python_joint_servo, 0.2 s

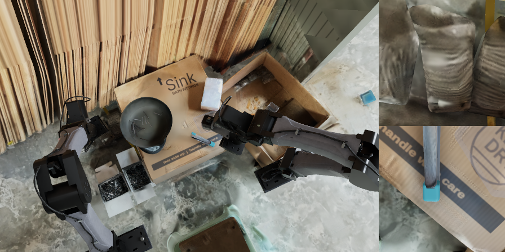R joints 39 68 44 -51 -3 -2, 168 -155 281, 15 20 -97, 67 -74 -5, 45. L joints -9 125 72 -21 -1 -19, 427 254 142, 27 -1 -96, 17 -98 6, 59. Camera 34 40 1243, 23 -10 -97, -42 -91 0
right.servo_j([0.687, 1.179, 0.760, -0.888, -0.048, -0.029])
right.gripper.move(0.045)
left.servo_j([-0.150, 2.177, 1.256, -0.373, -0.015, -0.339])
left.gripper.move(0.059)

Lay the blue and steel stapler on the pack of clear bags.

right.servo_j([0.740, 1.191, 0.812, -0.847, 0.025, 0.040])
